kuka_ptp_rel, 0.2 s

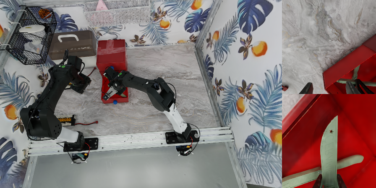R joints 50 128 104 -43 -1 -86, 335 98 49, 24 31 -92, 65 66 39, 18. L joints -8 87 76 -66 0 -64, 309 258 153, 22 -2 -98, 80 -57 19, 48. Camera -147 -48 909, 45 -3 -89, -7 -100 -1

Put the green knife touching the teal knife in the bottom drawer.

R: PTP_REL {A1 0.09, A2 -0.56, A3 -0.08, A4 0.32, A5 -0.30, A6 0.06}
R: GRIP(38.2)
L: GRIP(48.1)
